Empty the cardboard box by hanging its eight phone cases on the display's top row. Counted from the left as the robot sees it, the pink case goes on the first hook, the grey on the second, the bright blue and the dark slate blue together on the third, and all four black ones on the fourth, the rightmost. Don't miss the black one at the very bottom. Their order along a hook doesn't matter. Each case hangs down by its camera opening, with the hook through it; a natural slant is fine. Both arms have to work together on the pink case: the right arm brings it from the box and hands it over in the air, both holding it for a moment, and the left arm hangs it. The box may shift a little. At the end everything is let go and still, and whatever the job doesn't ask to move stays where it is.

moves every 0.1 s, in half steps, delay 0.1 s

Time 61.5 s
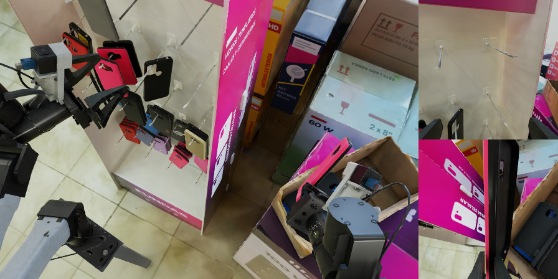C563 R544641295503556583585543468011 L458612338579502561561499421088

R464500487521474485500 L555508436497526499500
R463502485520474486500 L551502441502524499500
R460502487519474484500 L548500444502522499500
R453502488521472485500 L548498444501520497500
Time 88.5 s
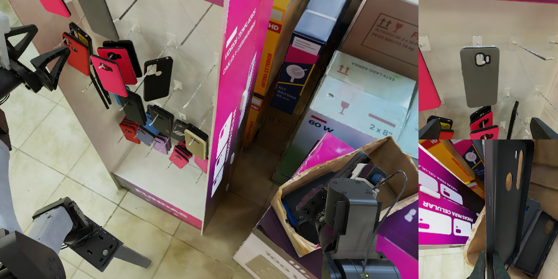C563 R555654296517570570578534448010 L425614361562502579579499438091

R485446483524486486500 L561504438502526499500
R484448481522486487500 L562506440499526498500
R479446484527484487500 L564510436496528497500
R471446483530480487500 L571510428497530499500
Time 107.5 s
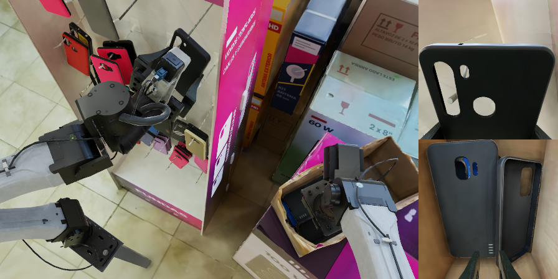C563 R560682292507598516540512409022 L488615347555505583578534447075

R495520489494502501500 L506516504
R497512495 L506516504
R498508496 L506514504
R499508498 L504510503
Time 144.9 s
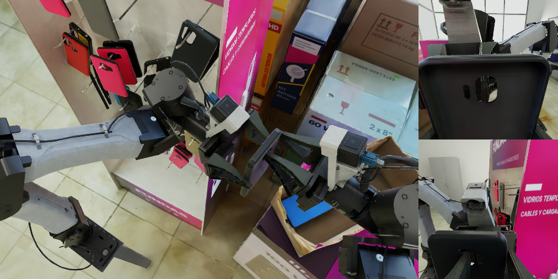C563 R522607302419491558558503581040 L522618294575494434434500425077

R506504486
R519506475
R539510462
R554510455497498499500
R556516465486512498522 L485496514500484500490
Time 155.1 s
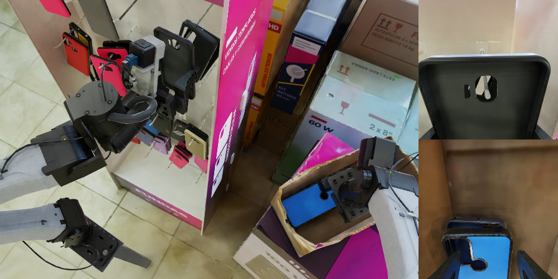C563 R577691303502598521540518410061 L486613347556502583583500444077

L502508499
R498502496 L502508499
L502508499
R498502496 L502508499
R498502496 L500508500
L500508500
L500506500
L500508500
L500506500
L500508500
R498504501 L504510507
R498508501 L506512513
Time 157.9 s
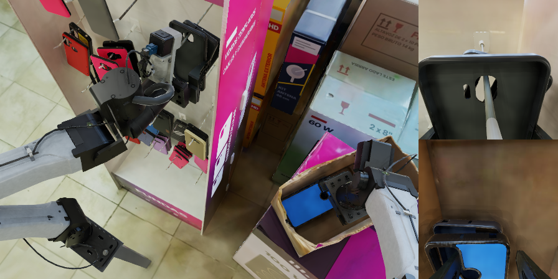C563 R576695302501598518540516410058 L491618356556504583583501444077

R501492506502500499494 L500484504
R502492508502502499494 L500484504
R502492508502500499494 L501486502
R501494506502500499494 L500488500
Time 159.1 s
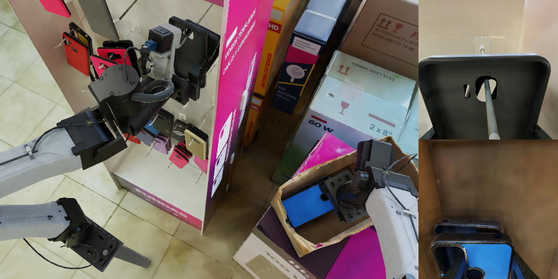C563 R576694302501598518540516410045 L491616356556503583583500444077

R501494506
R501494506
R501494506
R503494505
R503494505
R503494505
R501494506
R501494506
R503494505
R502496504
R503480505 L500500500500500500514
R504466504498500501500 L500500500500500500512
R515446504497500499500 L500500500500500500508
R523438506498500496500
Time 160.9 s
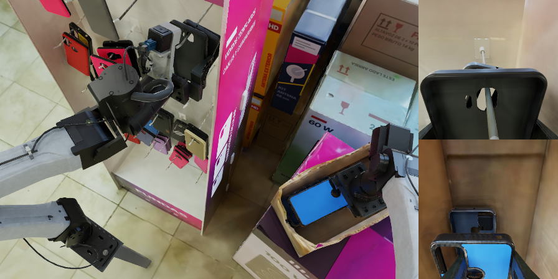C563 R579680300502599511541509409045 L491616356556503583583500444088

R535430507499500476500 L484508472
R527428509506494477500 L476514461
R521424505509488478500 L473532455496498504500
R515432504510488479500 L476540461495496507500
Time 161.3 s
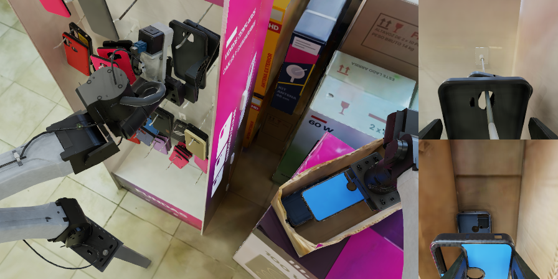C563 R584669301510599511542506409045 L489612352557500582582499443088

R505428502521480483500 L467538452496494506500
R497422499531472487500 L459542440496494506500
R493428495528474488500 L464538455496494506500
R482430487528472493500 L466532454498502505500
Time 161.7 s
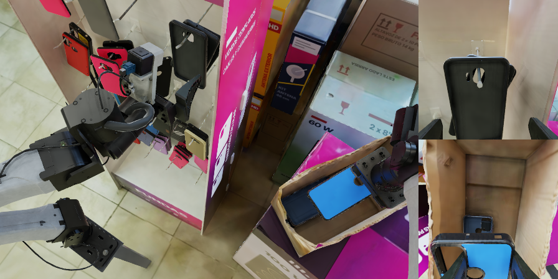C563 R585661302516597521550510414045 L485613343558500581581499442088

R477444489529468495500 L472538445497510508500
R464448487532462497500 L489538443497524508500
R455442487535458498500 L504528453498532505500
R446440487537458497500 L523532462497542508500
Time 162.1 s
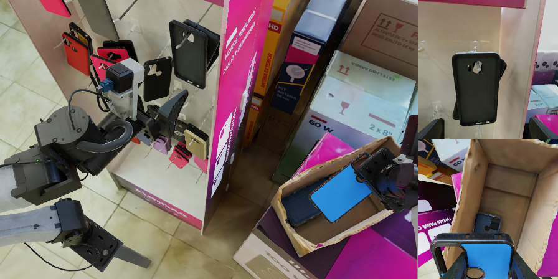C563 R582654302515591538563521425045 L481612335563499577577498437088

R440444488537458497500 L533538463496548511500
R436452488535458498500 L537536462497552508500
R433456487535458498500 L538530454496556506500
R427456488535456498500 L537528453496558506500
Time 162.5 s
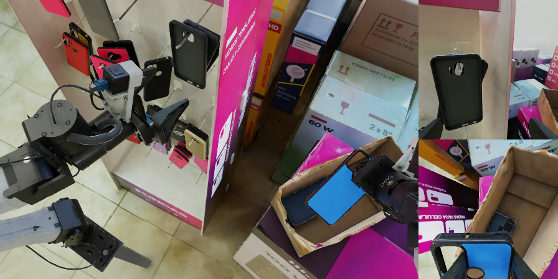C563 R576646302508581557576533443045 L483612332577499563563499423088

R422454488537454497500 L537526448496558506500
R423454489537454497500 L537524448498558505500
R422456488537454497500 L537522448498558505500
R421458486537454497500 L533514450497558504500
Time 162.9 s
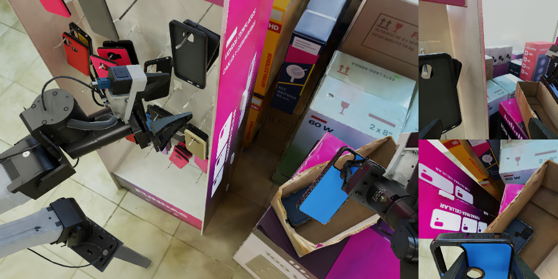C563 R567639303497569573586539467045 L487613327591501542542499409088

R420458484537454497500 L530508449499558503500
R420456484537454497500 L529498447500558500500
R420456484537454497500 L527492446502556499500
R419458482537454497500 L522490446502556499500
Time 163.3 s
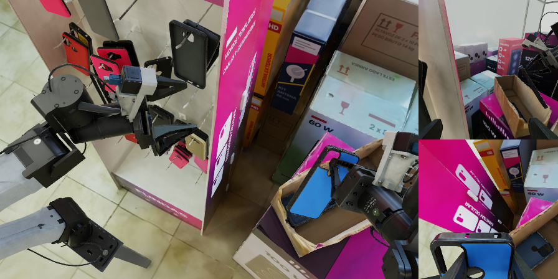C563 R558633303483553583591541493045 L492615322598503518518498402088

R420460480535454498500 L520492450502554499500
R420460480535454498500 L518492451501554497500
R419460478538454499500 L518494451502554499500
R420460475537454497500 L515492450502554499500
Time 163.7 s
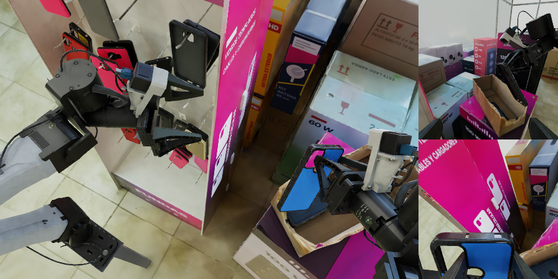C563 R549626304467537587591538519045 L497615318600502492492497400088

R419462473535454498500 L514492453502552499500
R421462472537454497500 L513494455502552499500
R421464472535454498500 L513494455502552499500
R422466470534454496500 L519496448500552500500
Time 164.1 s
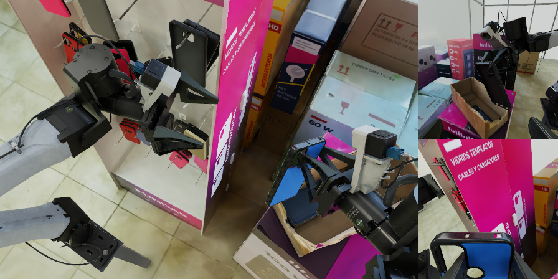C563 R539620304450520584585530544045 L500613313595502468468497405088

R423466471534454496500 L523498444500550500500
R445486474520466499500 L517500453500536500500
R451498478515468499500 L518504460500524500500
R453502483515472499500 L522504464501514497500
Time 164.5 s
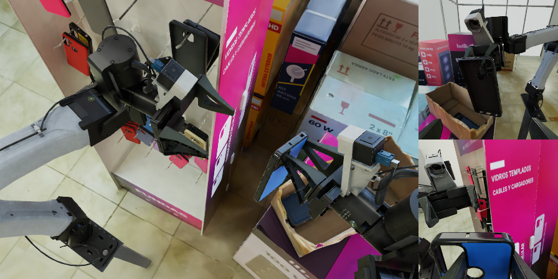C563 R530612302435506576575517563045 L504613307586501449449497414088

R452500484514472497500 L528504466501510497500
R463508485506478499500 L521508480
R470506486508482498500 L519508488
R470500486511482499500 L520506490
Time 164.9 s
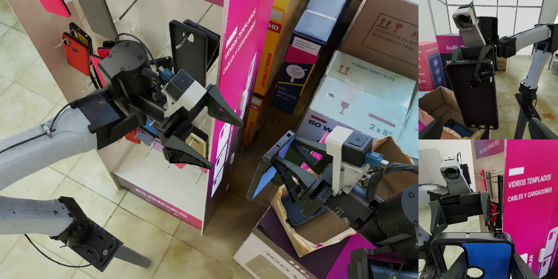C563 R525610301427501569568511572045 L507613303582501443443498418088

R470498486511482499500 L521506489
R471502488506484499500 L522506491
R474504488506484499500 L523506493
R473498487509484500500 L523504493
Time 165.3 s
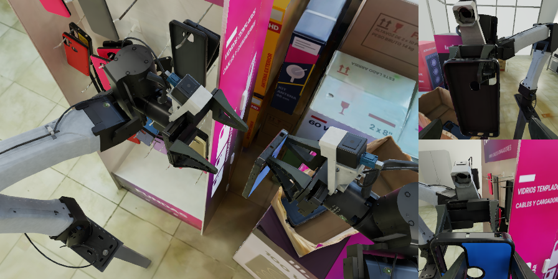C563 R523609301423498564563506577045 L509614301582501442442498418088

R476496488507486501500 L520504495
R480500487503490501500 L514502497
R486504489500494500500 L513500498
R490502489 L510502497
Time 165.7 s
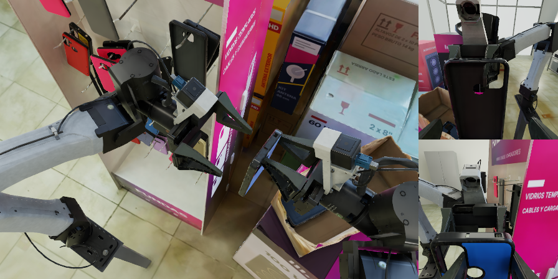C563 R520608300420496560560502580045 L510614300582501442443497418088

R491502491 L510502497
R491502491 L508502498
R491502491 L508502498
R491502491 L508502498
R491502491 L508502498
R493502490 L508502498
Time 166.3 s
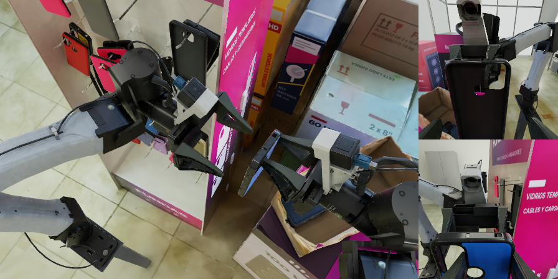C563 R520608300420496559559502581045 L511614300582501443443498418088

R496502493 L506502499
R497502495 L504502500
R497502495
R497502495
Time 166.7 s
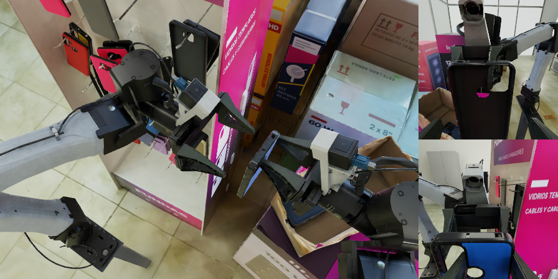C563 R519608300419496559558502581045 L511614300583501444444498417088

R497502495
R499502494
R499502494
R500498496
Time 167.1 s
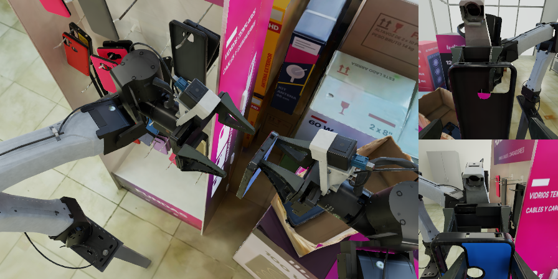C563 R519609300419496558558503581045 L511614300583501444444498417088

R500496496
R500496496
R500496496
R500496496 L510508497498504501500
R500496496 L521514492
R500496496 L526520489498506501500
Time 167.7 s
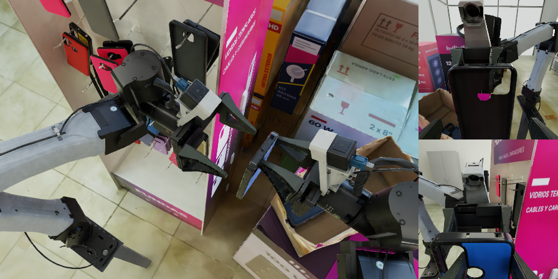C563 R519609300419496558558503581045 L512615299582501443443499418088

R500496496 L527518487498506501500
R500496496 L525516487
L524514486
L524508486
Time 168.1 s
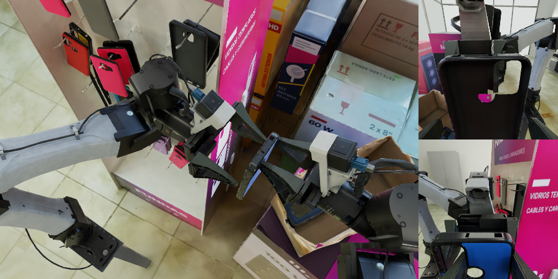C563 R519608299419496558558502581045 L517618297580501440440499420088

L524506486
L517504494
L509500500
L504496504
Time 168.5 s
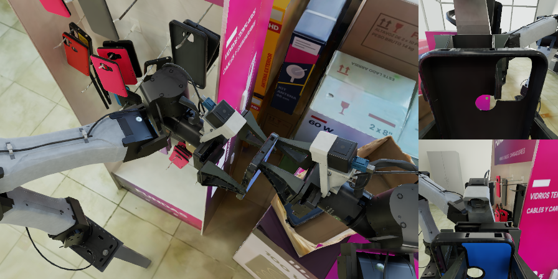C563 R519608299419496558558502581045 L520620294580501440440498420088

L502496504
L501496502
L501496502
L501496502500500500472
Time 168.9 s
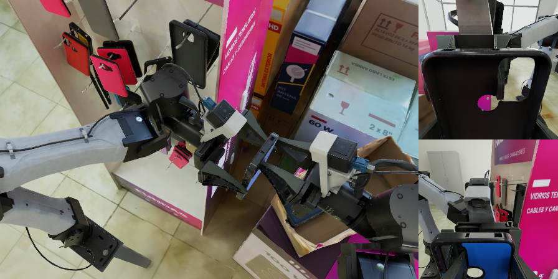C563 R519608299419496558558502581045 L520620294580501440440498420088

L501496502500500500472
L501496502500500500486
L501496502500500500486
L501496502500500500486
L501496502
L501496502
R500500500498498501514 L501496502
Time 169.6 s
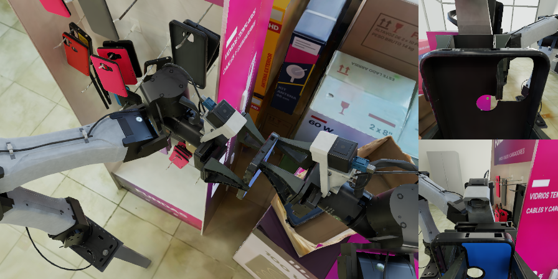C563 R519608299419496559558502581045 L520620294580501440440498420075

R500500500498498501508 L501496502
hold
hold
R502500504
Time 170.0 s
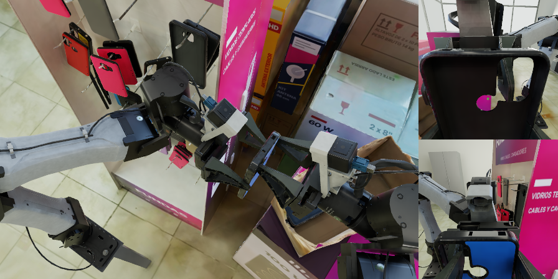C563 R519608299418496557557503582053 L521619294580501440440498420075

R502500504
R502500504
R515502495
R527502487
R544504471
R556506461498502501500
R552516465487512500495 L475496517495484498490
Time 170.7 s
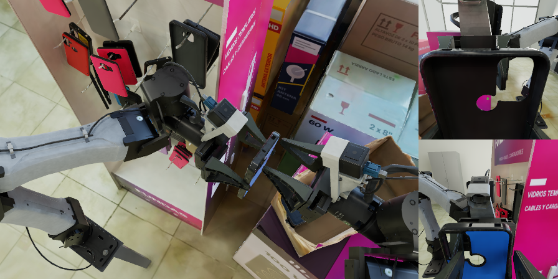C563 R524608297419495558558503581053 L521619294580501440440498420075

R544528476476522501495 L453492535492468497490
R538534490473530500494 L432494547487454497490
R539534503477538498494 L427494555486448498490
R544538512474542497494 L429502560482446500490
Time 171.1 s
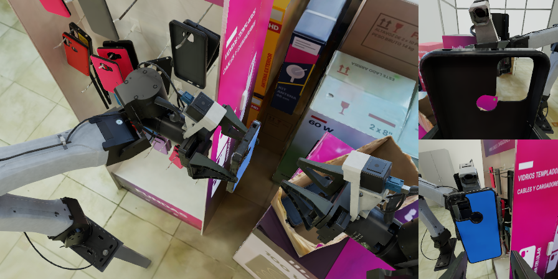C563 R529612291424503565565517574046 L513617298588497452452498412075

R548542516471546496494 L432510565480446501490
R551540517470546495494 L432516565479444502490
R551536517472546494494 L432518565477444503490
R550528515474546493494 L432514565478444500490
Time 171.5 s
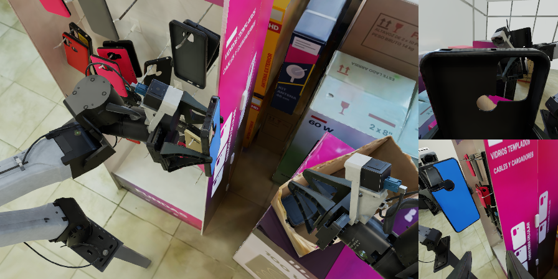C563 R534620292438518576577531556037 L501614307597493478477493403075

R549518513476546492494 L431514568479444499490
R547512512477546494494 L432518570479444499490
R544506512477544494494 L430520571479444499490
R545506509475544495494 L429518569479444499490
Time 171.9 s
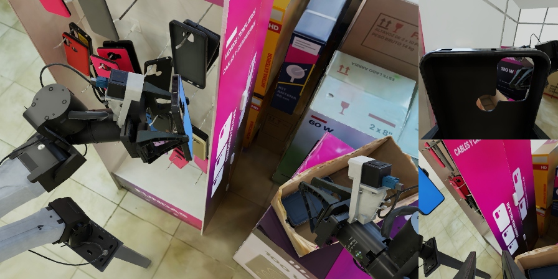C563 R541629293456534583587538531028 L489612316599491506505486401075

R546506511475546495500 L429518569479446497490
R547508512473546496500 L428518570480446496490
R547514514471546496500 L427520568480446496490
R548520516470546497500 L427522568479446497490
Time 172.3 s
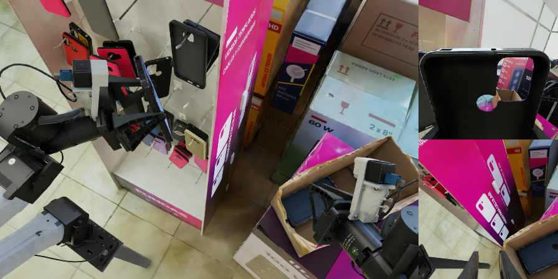C563 R545632292472549583591540506024 L477610325594490534532480407075

R547524514470546497500 L424514567482444496490
R547522514471546496500 L421506566484444495490
R547520512471546496500 L420496563487444493490
R547518512471546496500 L416486560490444494490
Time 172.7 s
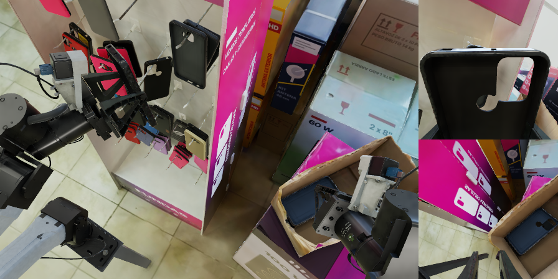C563 R551639292489565575590539480024 L466614335580496559556471422075

R547518512471544496500 L414480556492444493490
R546520511471544496500 L422480564492446493490
R546520511470544495500 L432486570492450493490
R544522512470544495500 L462496575493462495490
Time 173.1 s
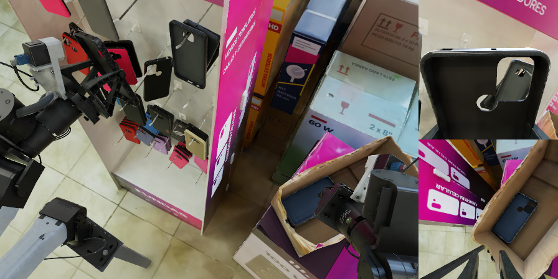C563 R556645292502579561583533455024 L454612344562498579574466442075

R544520512472544494500 L487508576494474496490
R541528511471544496500 L508508570498484496490
R541532511471542496500 L517504561500490496490
R538548512470540499500 L512500537501494497490
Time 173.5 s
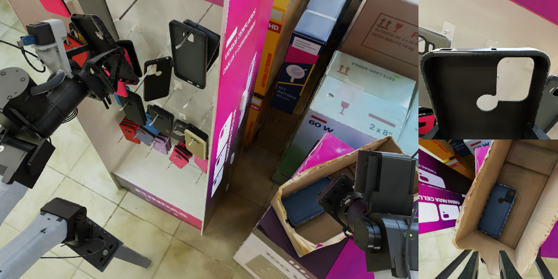C563 R561651292513589543571522433024 L453614356551501586580464453075

R536560513471540501500 L502494517501494497490
R533566512474536502500 L497486504504496496490
R529560512477530503500 L496480497506498495490
R530550510483526502500 L496484497504498496490
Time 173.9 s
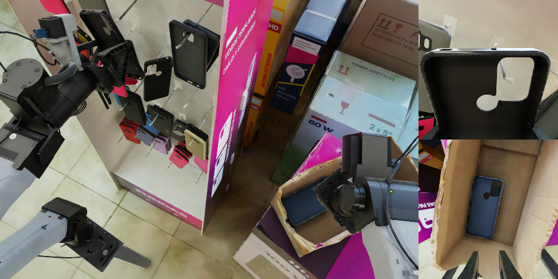C563 R564662292515596524558511420024 L454616360550504587581463455075

R525528510490518498500 L498484496
R521522507490516498500 L496484497504498496490
R520520508490514498500 L498484496504498496490
R521524507490512498500 L498486496
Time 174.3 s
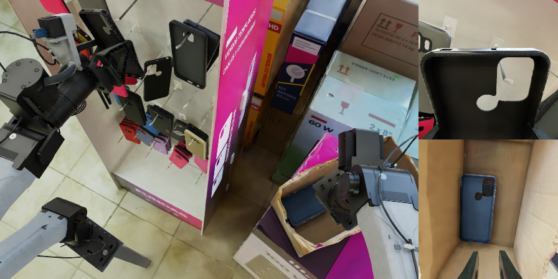C563 R565667293515598516552507415024 L454616360550503587581463455075

R521524507491510500500 L496486497
R519520506493510499500 L496486497
R517518507493508499500 L498486496
R514518506493508499500 L498486496
